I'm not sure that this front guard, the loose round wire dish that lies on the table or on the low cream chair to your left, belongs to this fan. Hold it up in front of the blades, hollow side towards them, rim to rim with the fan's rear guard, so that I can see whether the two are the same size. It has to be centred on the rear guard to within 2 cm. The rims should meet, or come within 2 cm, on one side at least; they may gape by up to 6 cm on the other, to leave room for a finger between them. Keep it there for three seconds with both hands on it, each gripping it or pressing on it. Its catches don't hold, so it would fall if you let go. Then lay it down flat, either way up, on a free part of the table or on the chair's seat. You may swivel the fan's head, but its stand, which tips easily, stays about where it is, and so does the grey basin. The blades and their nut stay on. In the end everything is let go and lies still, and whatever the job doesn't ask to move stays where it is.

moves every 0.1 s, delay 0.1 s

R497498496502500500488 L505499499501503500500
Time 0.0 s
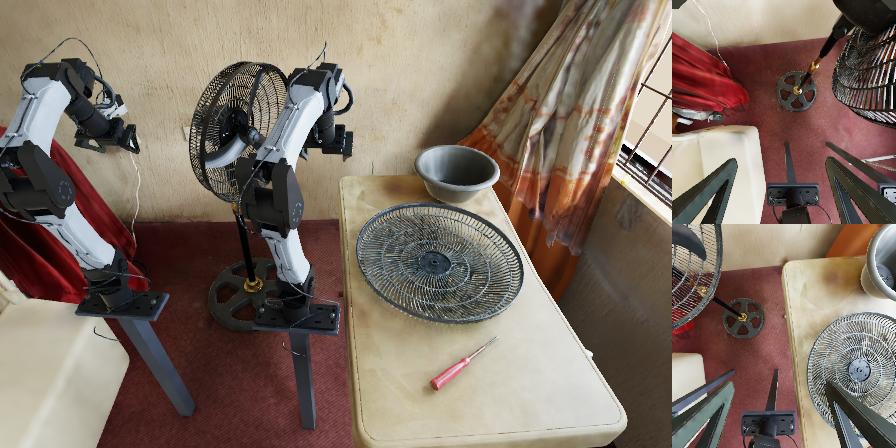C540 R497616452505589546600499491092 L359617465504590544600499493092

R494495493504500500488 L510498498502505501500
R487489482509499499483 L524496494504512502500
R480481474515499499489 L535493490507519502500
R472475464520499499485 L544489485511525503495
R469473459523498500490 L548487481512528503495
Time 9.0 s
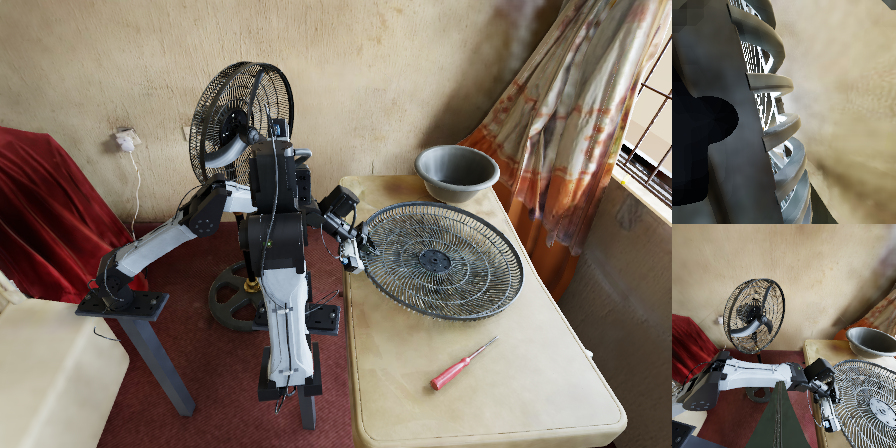C540 R478591398490519598599502510000 L532683430575565488436576506022

L507405498497500488490
L505384495494499484490
L501369492489498480490
L495355489486498478490
L489346487483498477490
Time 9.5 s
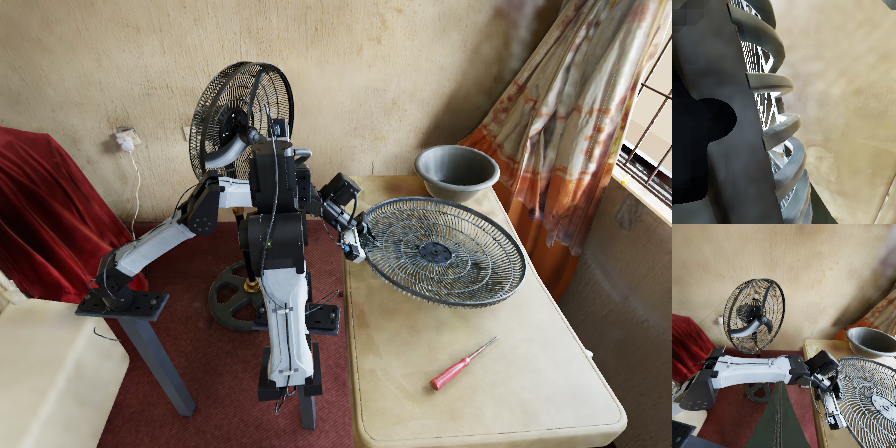C540 R478591398490519598599502510000 L531674429574566487433575498022

L483348486482498477490
L480367487481497480490
L476391489481496485490
L476420494482496490490
L478440499484496493490
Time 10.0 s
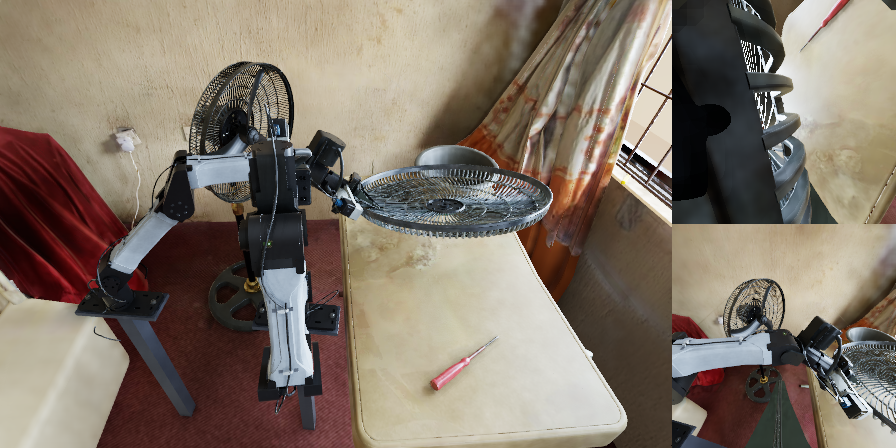C540 R478591398490519598599502510000 L528636423585549479447581474022

L482450503489496494490
L484450504493497492490
L485446504497498490490
L486444503500500489490
L488441503502501488490
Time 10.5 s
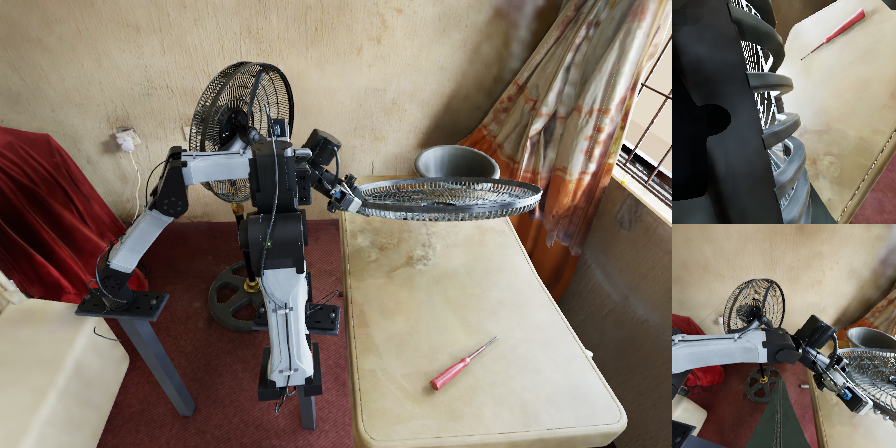C540 R478591398490519598599502510000 L525637423583550476445573459022

L488439503503501487490
L488439503503501487490
L488439503503501487490
L488440503504501487490
L488440503504501487490
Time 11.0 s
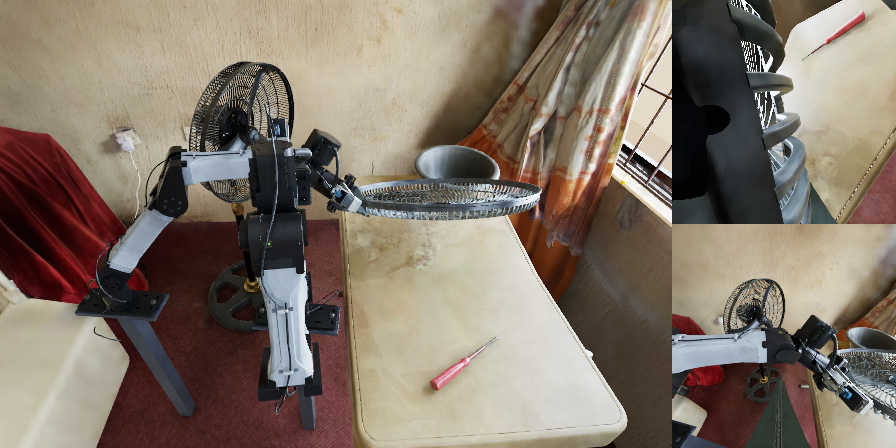C540 R478591398490519598599502510000 L525637423583550476445572458022

L488441503504501488490
L488441503504502488490
L489441503504502488490
L489441503504501487490
L490440503504501487490
L489440504504501487490
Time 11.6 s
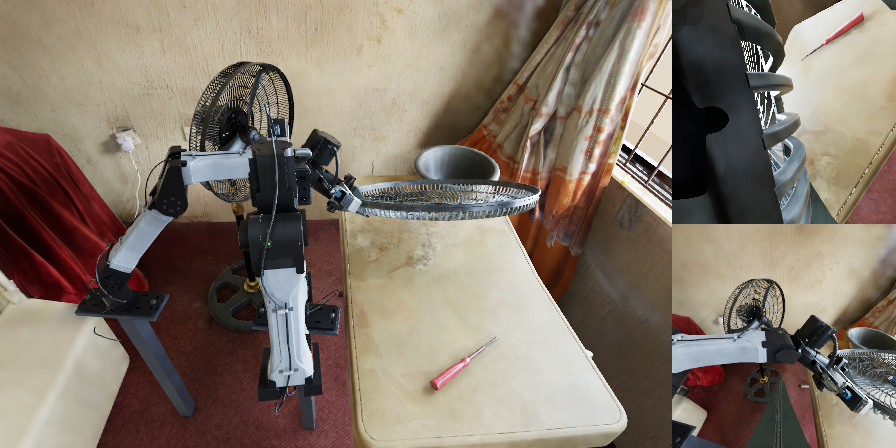C540 R478591398490519598599502510000 L525637423583550476445572458022

L489440503504501487490
L489441503504501487490
L489441503504501487490
L489441503504501487490
L488442503504502488490
L488441503504502488490
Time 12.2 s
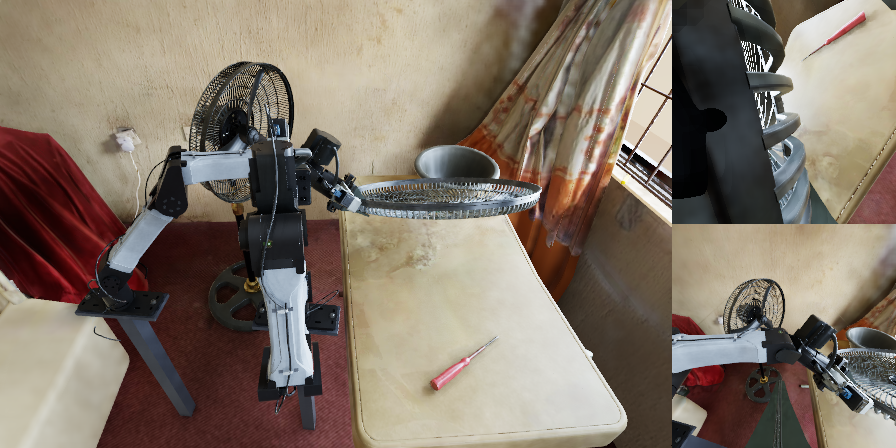C540 R478591398490519598599502510000 L525636423584549476445572458022

L489444502504501488490
L490448502504501489490
L491451501503501490490
L491454501503501491490
L491454501503501491490
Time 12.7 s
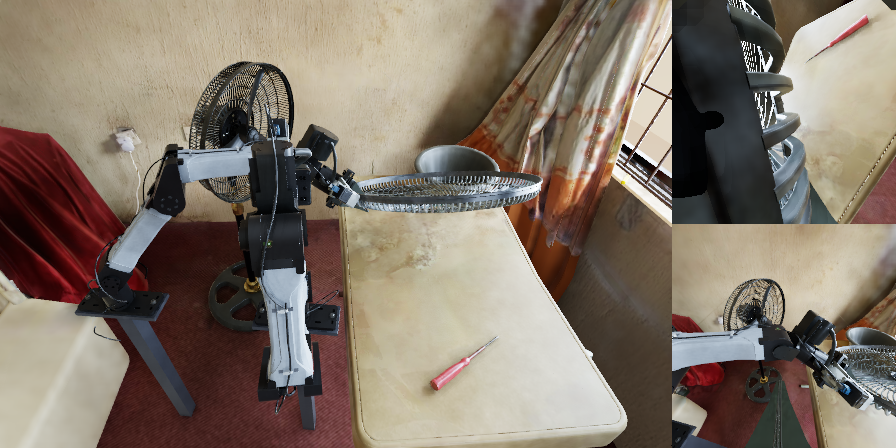C540 R478590398490519598599502510000 L525634423585547477447574458022

L491454501503501491490
L486446505502500490490
L481439510501498489490
L474423511497494486490
L468411510493491483490
L472419501487487483490
L476435492481484486490
L471451502477481492490
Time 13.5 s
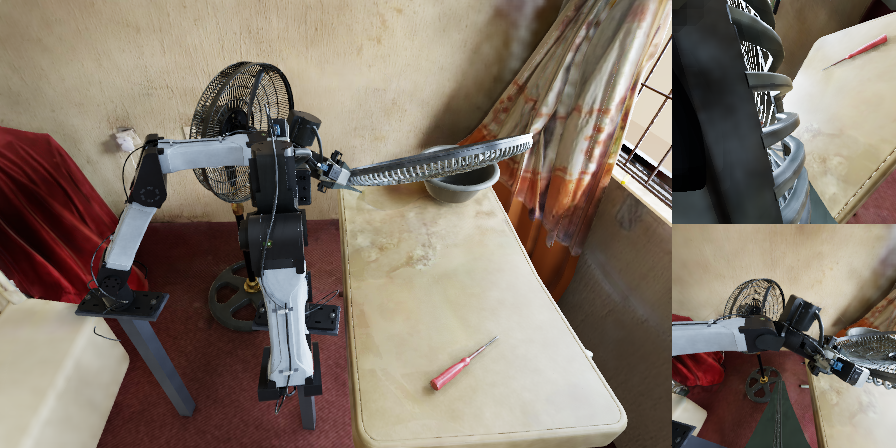C540 R478590398490519598599502510000 L519619426592535482461575446022

L466464517475478498490
L459465530476476499490
L453457539478475497490
L444450548480473495490
L440446551481472494490
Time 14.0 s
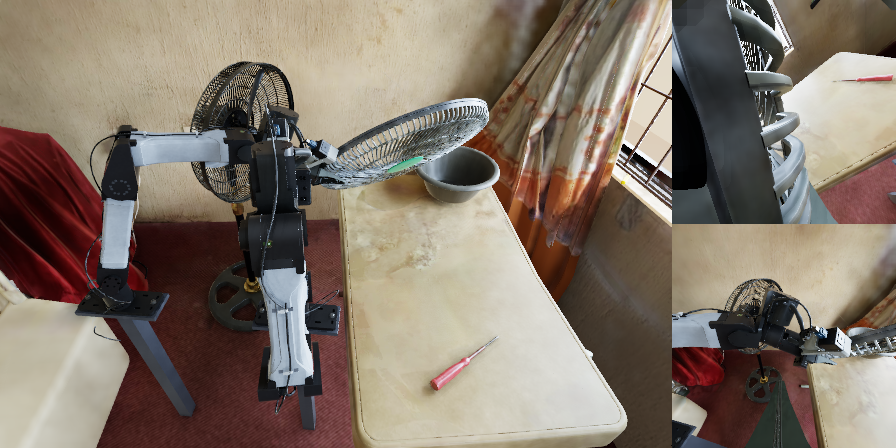C540 R478590398490519598599502510000 L510617430593536492473553419022

L437450546482473493490
L437456541482474493490
L436464536482475494490
L435469535482475494490
L433474533483475493490
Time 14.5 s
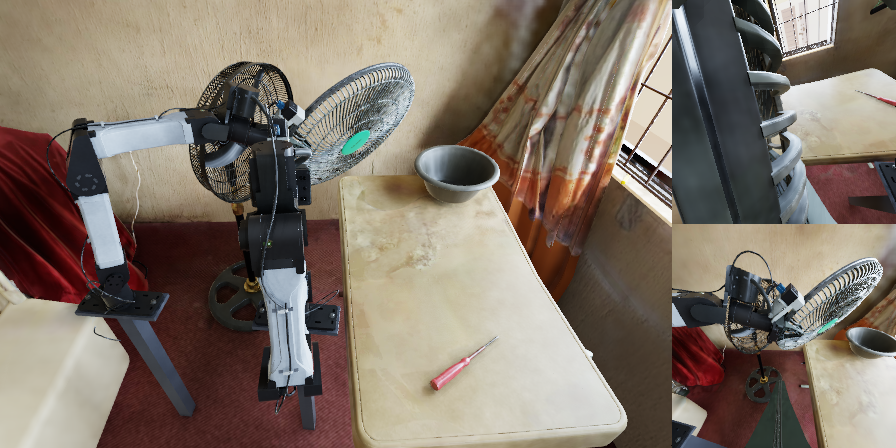C540 R478590398490519598599502510000 L488608448592537514504527404021

L432476531484475492490
L434483527485475493490
L437490524485476494490
L445500520486479495490
L451508517487481496490
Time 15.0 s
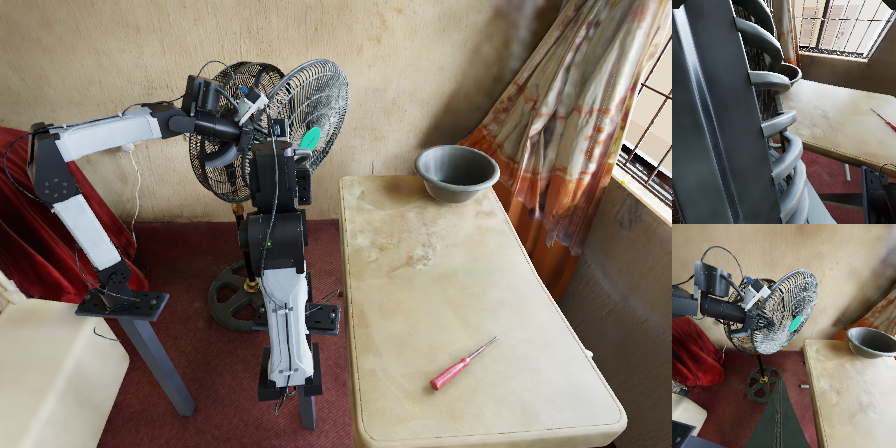C540 R478590398490519598599502510000 L462607462585541533538497407021

L461514513490485497490
L468515510493488498490
L477508507497492498490
L484499505501495497490
L489488502505497496490
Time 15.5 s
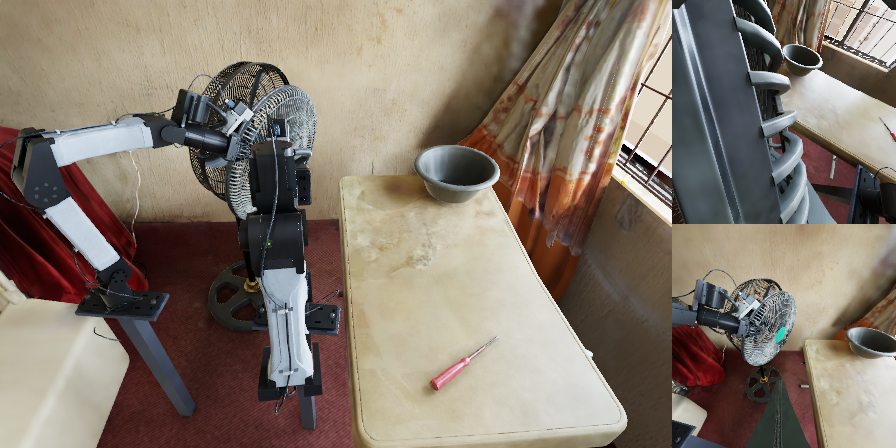C540 R478590398490519598599502510000 L451620466578549538553481417021

L491482500507499496490
L491480500507499497490
L492480500507499497490
L492481500507499497490
L492481501507499497490
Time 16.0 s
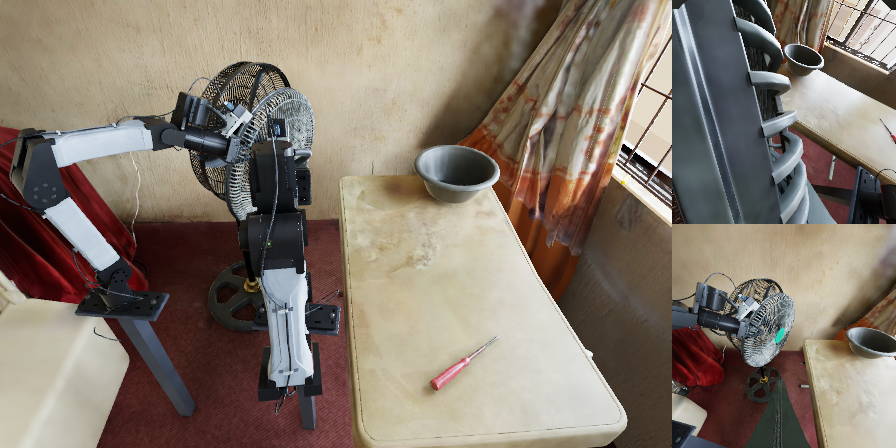C540 R478590398490519598599502510000 L450621467578549539553480418021

L492481500507499497490
L492481500507499498490
L492482500507499498490
L492481500507499498490
L492482500507499498490
L492481501507499498490
L492482501507499498490
L492481500507499498490
L492481500507499498490
L492481501507499498490
L492481500507499498490
L492481500507499498490
L492481501507499498490
L492481501507499498490
L492481500507499498490
L492481500507499498490
L492481500507499498490
L492481500507499498490
L492481500507499498490
L493484501506499498490
L495490502505499499490
L497497503
L499501504
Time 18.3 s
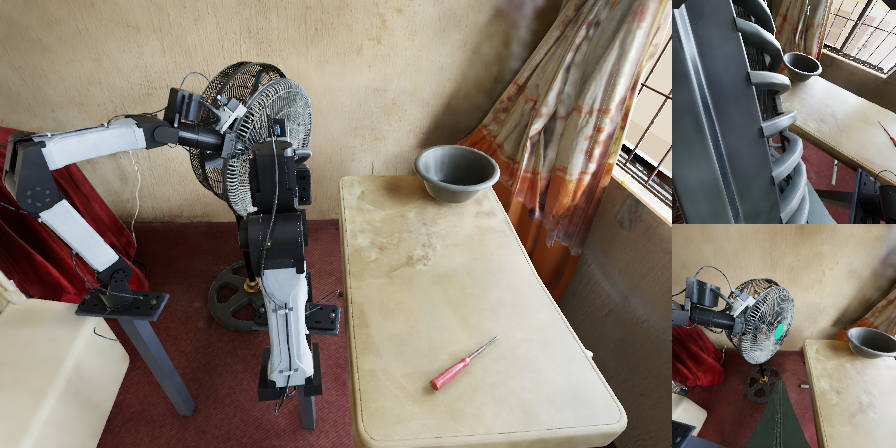C540 R478590398490519598599502510000 L448616466579545541553482417021

L499501503
L499501503
R498502504 L499501503
R496505509 L499501503
R492514523 L497501504503499500490
R488522535 L496501505504499499490
R488530548498499500500 L492500506506499498490
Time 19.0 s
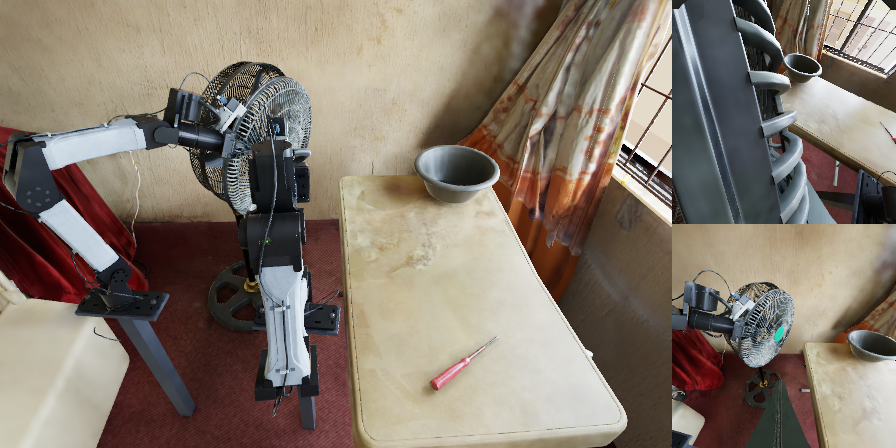C540 R477590401490516598600502510000 L448616466580544542553483417021

R488534555498497500500 L489499506507499497490
R492537558498496500500 L489498505507499496490
R495537558498495500500 L491499502506500497490
R499537557498494500500 L495500500504501498490
R504538558497494500500 L498501499503502499490
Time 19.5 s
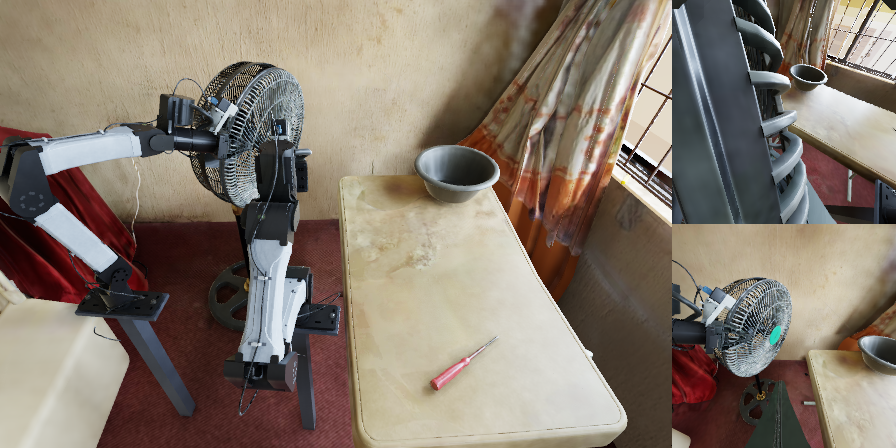C540 R475600426490511599600502509000 L444615470580536549555488418021

R505539558495491500500
R501540556495488501500 L500501498
R501538552496488501500
R503537549496489501500
R503536548496490501500
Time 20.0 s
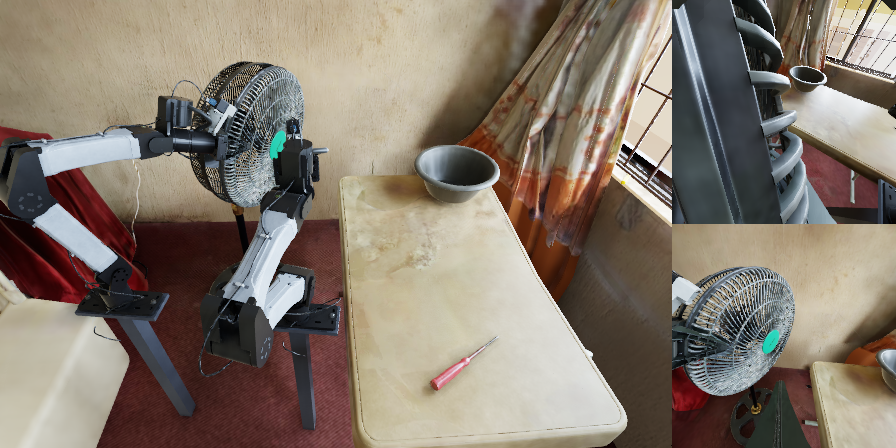C540 R478609450483507598598500517000 L444615470580534549555490417021

R502535547496490502500
R498534547496489502500
R495534547497488502500
R489535549497488502500
R483536549496488502500
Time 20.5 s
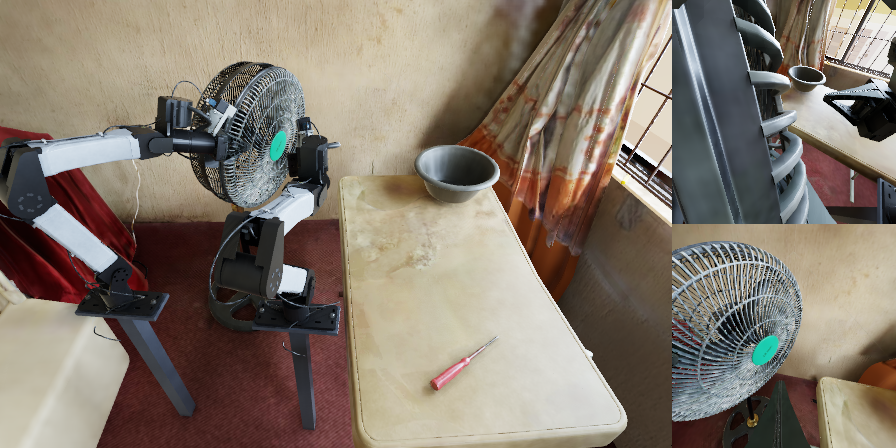C540 R479615469473503596596498527000 L444616469581534548554490416021

R478536548496488503500
R477527547498489502500
R477519543500491502500
R477517539500492502500
R478516533499494502500
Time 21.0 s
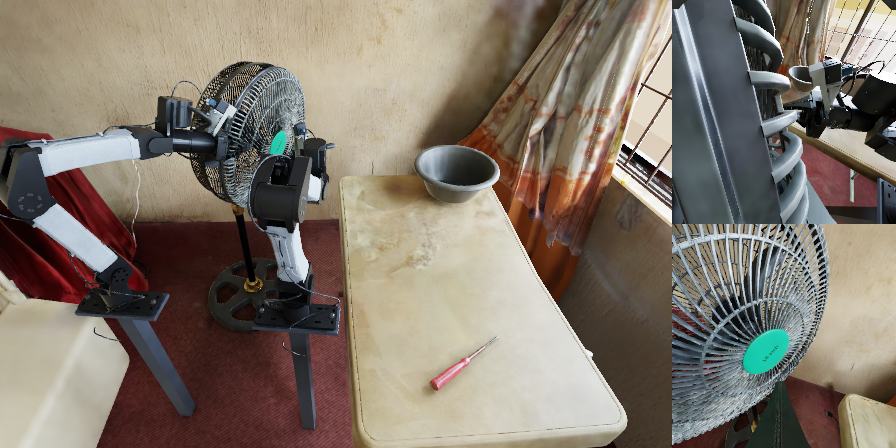C540 R471629490458504591591499542000 L444616469581534548554490416021

R479516530499496502500
R482512525499497502500
R486510522
R492507517
R495504513
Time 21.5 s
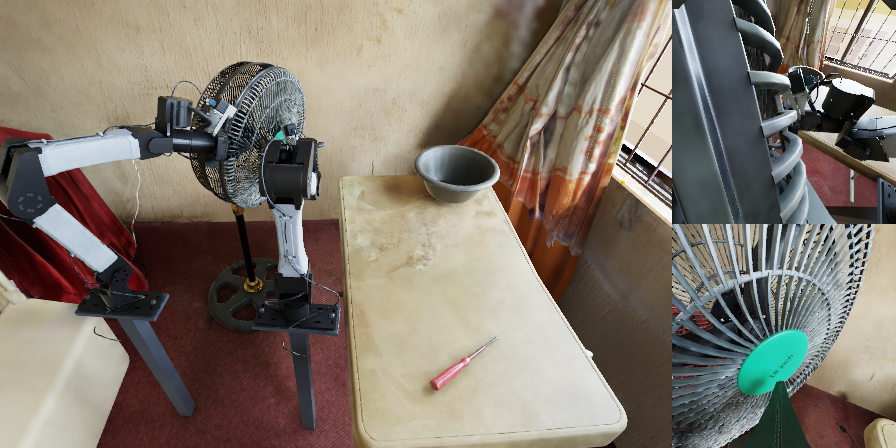C540 R462634500450503587587499550000 L444616469581534548554490416021

R498503510
R500503508
R502503507
R502503506
R502504506
